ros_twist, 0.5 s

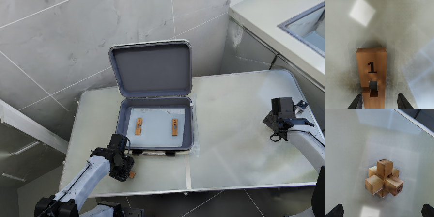R 395 -373 80, 41 -42 -81, -70 -71 1, 93. L 186 294 25, 2 -1 -100, 94 -34 2, 43. Camera 18 -3 874, 50 17 -85, 9 -99 -14

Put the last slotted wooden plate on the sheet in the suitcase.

right_twist: {linear: {x: 0.000, y: 0.000, z: 0.000}, angular: {x: 0.00, y: 0.00, z: 0.00}}
right_gripper: {position: 0.093}
left_twist: {linear: {x: 0.000, y: 0.001, z: 0.000}, angular: {x: 0.00, y: -0.01, z: 0.00}}
left_gripper: {position: 0.044}
